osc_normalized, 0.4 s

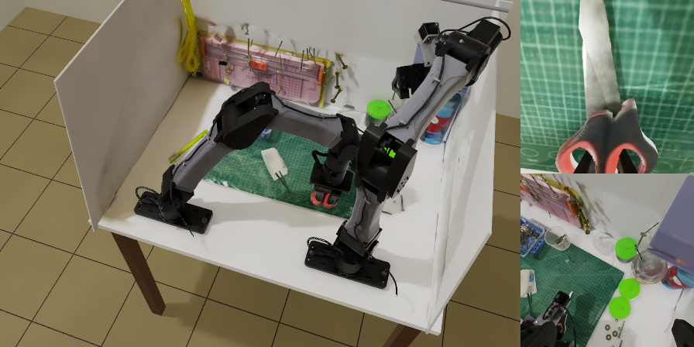R 328 -266 324, 54 38 -75, 52 -85 -6, 92. L 170 -132 17, -4 8 -100, 6 -99 -8, 20. Camera -547 -192 1083, 56 19 -81, 32 -95 0

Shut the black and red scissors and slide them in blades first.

[0.000, 0.000, 0.000, 0.000, 0.000, 0.000, -1.00, -0.251, 0.169, 0.033, -0.011, -0.008, 0.287, 0.67]
